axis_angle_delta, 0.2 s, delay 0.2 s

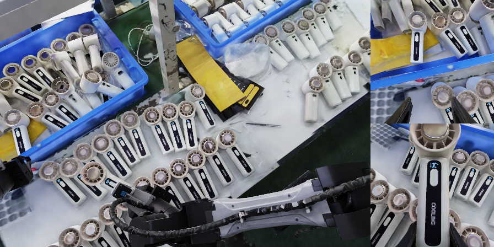R 262 87 122, 70 35 -63, 45 -89 1, 39. L 496 296 155, 61 -11 -79, -18 -98 0, 53. Camera 150 1 761, 30 -20 -93, -56 -83 -1

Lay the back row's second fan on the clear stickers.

right gripper: 2.4
left position: -5.9 -1.4 -2.2; rotation: 0.01 0.46 0.89 8.0; gripper: 5.3
